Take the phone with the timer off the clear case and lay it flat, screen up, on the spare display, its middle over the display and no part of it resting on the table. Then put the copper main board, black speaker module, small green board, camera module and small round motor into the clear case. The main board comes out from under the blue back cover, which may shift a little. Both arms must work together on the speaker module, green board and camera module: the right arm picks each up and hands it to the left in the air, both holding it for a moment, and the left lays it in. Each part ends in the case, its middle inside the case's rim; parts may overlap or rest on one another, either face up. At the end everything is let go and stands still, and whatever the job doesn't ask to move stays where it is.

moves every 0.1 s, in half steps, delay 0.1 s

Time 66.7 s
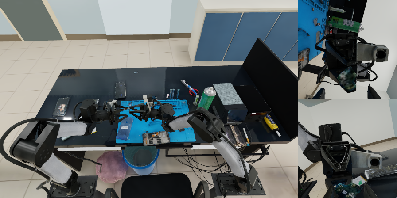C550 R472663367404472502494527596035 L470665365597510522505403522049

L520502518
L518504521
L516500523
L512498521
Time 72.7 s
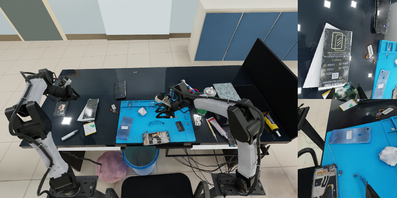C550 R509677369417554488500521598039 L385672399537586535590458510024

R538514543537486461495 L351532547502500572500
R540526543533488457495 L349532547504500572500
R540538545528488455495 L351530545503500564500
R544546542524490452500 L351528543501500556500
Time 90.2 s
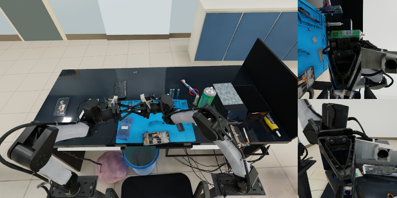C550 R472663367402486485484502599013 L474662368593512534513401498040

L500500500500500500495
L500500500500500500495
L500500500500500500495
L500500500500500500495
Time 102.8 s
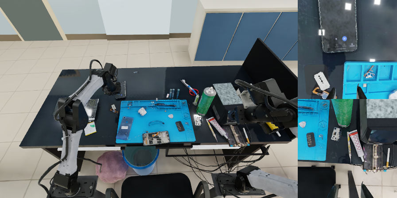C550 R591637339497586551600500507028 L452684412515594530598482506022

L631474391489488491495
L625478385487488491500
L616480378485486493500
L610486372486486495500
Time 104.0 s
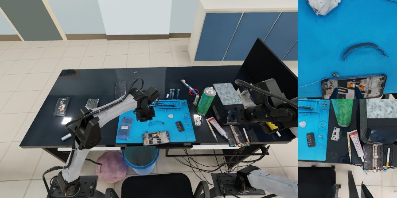C550 R591637339497586551600500507028 L497688364515598510597484515018

L495536468493494511500
L492544477491496513500
L490550481491496513500
L490554481491496513500
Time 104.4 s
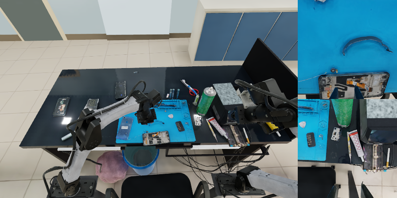C550 R591637339497586551600500507028 L497691362512599508598486517018

L490546481491498513500
L490540481493498511500
L493532483495498510500
L493524483495498508500
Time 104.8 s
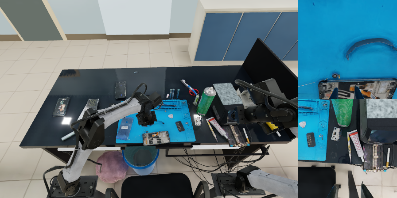C550 R591637339497586551600500507028 L497695361510599506598489518018

L493522483497498508500
L495520484497498506500
L493520483497498508500
L493520483497498508500
L493520485497500506500
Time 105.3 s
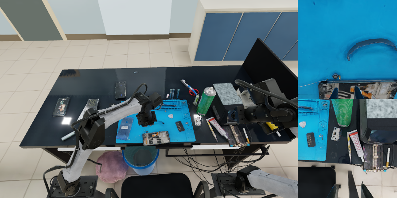C550 R591637339497586551600500507028 L497696361509599506598490518018

L495516490
L496508496
hold
hold
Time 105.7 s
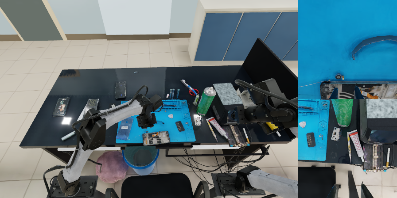C550 R591637339497586551600500507028 L496698359507600504598493519018

hold
L498514496498500502500
L496524494497498506500
L496524494496498504500
L498524496496500504500
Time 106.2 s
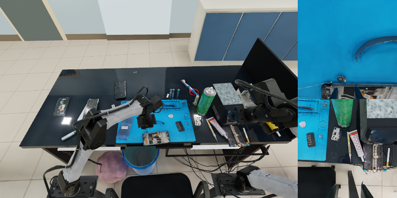C550 R591637339497586551600500507028 L495701359504600503598496519018

L498518496
L500518498498500502500
L502516500
L504514502498500502500
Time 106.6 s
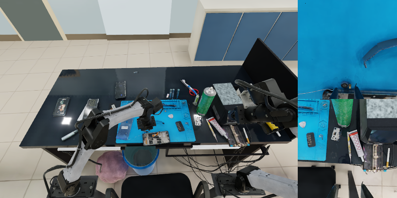C550 R591637339497586551600500507028 L494704358502600501598498519018

L502514502
L504508502
L506502503
L504504502500500500500
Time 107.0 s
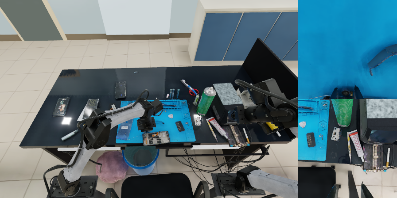C550 R591637339497586551600500507028 L494706357500600499598500520018

L504504502
L506504503
L506504503500500500495
L506504503500500500495
L506504503502500498495
L506504503502500498495
L502504502500500500495
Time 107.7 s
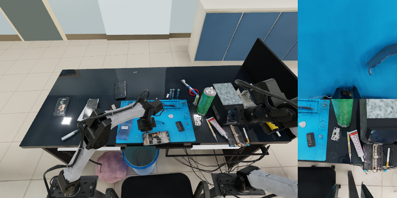C550 R591637339497586551600500507028 L494706357500600500598500520013

L502504502500500500495
L502504502500500500508
L502504502
L502504502
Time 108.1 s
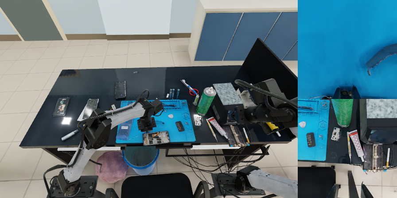C550 R591637339497586551600500507028 L494706358501600500598500520013

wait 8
L502486502502500498500
L504470504505500494500
L509448507509500489500
L511424509513500485500
L510402519516500481500
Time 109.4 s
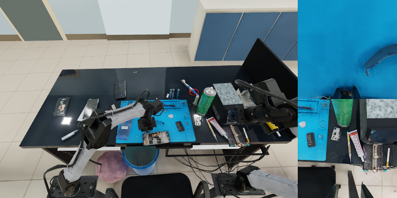C550 R591637339497586551600500507028 L494706358501600500598499520013

L505380530520502476500
L494368549524502474500
L485366561526502474500
L463376585526502478500
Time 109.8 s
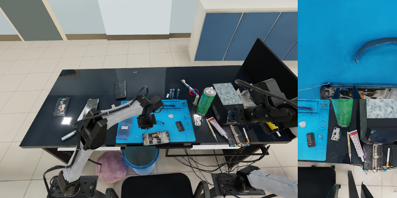C550 R591637339497586551600500507028 L495697361507600506598492519013

L450384601526504480500
L435394614529506484500
L422402621529508488500
L406408626531510489500
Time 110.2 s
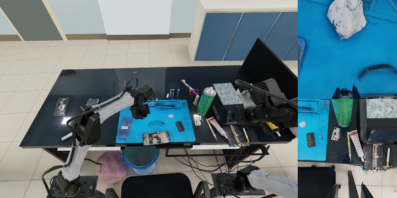C550 R591637339497586551600500507028 L485691377511599513597486521013

L394416629532512493500
L380426620528512498500
L375430617528514502500
L371442607526514504500
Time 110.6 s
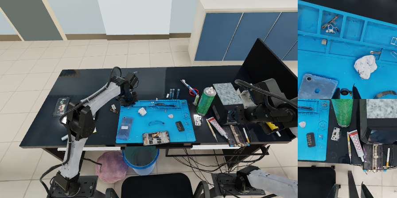C550 R591637339497586551600500507028 L466685397513596524597482519013

L366452602525514508500
L359456590523512510500
L353454585523512512500
L348452575521512512500
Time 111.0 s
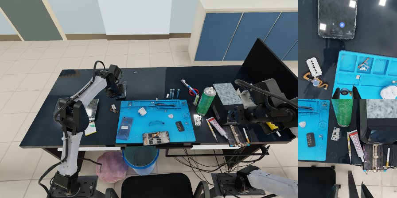C550 R591637339497586551600500507028 L444684412509595531597485517013

L345450569521512514500
L342450559521512516500
L340452550519512516500
L337450542520512518500
